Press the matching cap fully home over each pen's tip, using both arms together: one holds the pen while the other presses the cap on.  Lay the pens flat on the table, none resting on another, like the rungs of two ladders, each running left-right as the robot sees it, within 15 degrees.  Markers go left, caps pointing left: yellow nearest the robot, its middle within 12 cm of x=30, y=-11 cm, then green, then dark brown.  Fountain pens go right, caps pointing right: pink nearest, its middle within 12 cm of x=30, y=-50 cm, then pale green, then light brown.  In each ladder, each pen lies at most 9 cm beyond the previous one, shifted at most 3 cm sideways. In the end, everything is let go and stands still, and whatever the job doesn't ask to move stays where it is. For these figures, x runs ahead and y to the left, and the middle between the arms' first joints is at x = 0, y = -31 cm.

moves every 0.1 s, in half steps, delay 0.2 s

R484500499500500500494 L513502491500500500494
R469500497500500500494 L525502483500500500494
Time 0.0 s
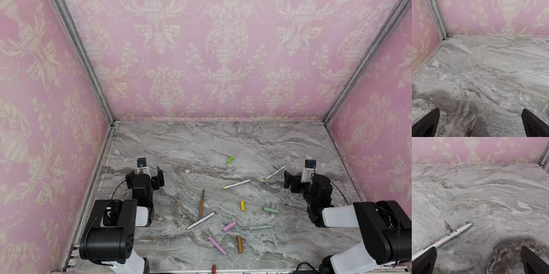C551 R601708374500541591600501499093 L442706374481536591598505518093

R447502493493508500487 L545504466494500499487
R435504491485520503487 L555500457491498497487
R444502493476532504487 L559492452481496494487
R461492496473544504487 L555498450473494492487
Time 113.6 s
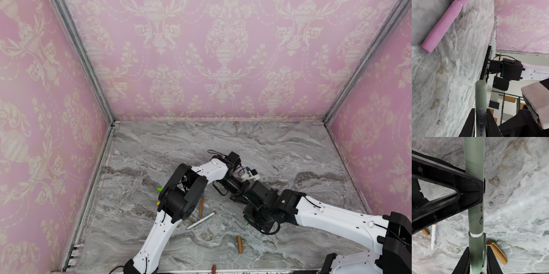C551 R542708323474595516575530442017 L554708336576529442523404483011

R557498572539510468500 L443508425480530516500
R558498567537510469500 L447512427476522522500
R562498569536512470500 L452516431475516527500
R563498570534516469500 L454520434474512533500
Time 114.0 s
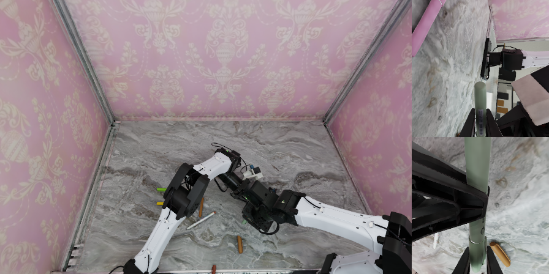C551 R541708323473595518577533445017 L553705335572528437514405473011

R554498553525514476500 L471522455474500533500
R541498538516510481500 L481524469476490532500
R534498528513510486500 L490522482479486529500
R531496534515510487500 L494516487486488529500
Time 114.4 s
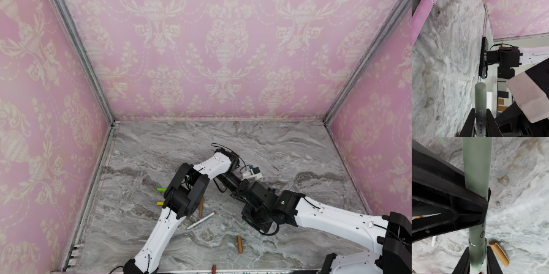C551 R541708322473595517578532446017 L552705335573525436510404474011

R525496529512510489500 L501514497493488525500
R516494520510508493500 L502510503496486519500
R509494516508506497500 L503506508497486517500
R500492514507506500500 L505502514499486513500
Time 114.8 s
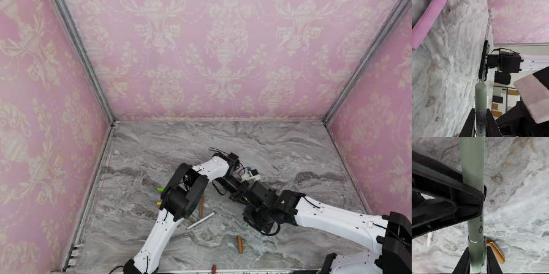C551 R542709321474596514579529446017 L553707334575526439517403480011

R495492511505506504500 L506500520503486508500
R489490505503504505500 L508498521505486507500
R483490500501502509500 L508496526508486504500
R479490498500502510500 L509494528511486502500
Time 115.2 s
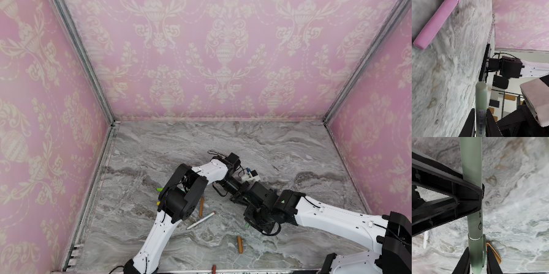C551 R543709321476596514579527446017 L554708335577526442522404485011

R477488499498502511500 L507492527511488502500
R474488498499502513500 L503490525513490501500
R474486498499502513500 L503490525513490501500
R472486498500500514500 L500490522513492501500
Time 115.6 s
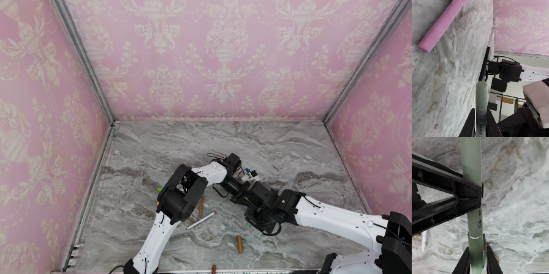C551 R545709321478597514579526445017 L555709335578526443523404487011

R470486499500500514500 L499488520514492500500
R470486499500500514500 L499488520516494501500
R470486499500500514500 L501488519514494500500
R472488498501500512500 L501490519512496499500
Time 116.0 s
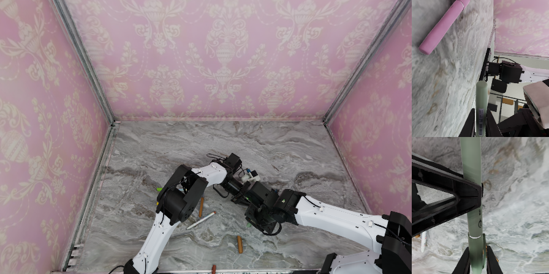C551 R545709322478597514579526445017 L555709335579527445524404487011

R475488495501498512500 L501490516509498496500
R477488494500496510500 L503490515508498494500
R478490493500494510500 L502490513507498495500
R478490493498494508500 L502490513507498495500
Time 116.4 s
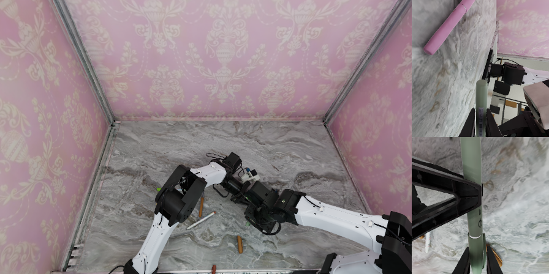C551 R544709322477596515577527442017 L555709336579530446527405485011

R478490493498492508500 L502490513507498495500
R480490492498492508500 L502490513507498493500
R480490492498492508500 L502490513507498493500
R480490492498492508500 L502490513507500493500
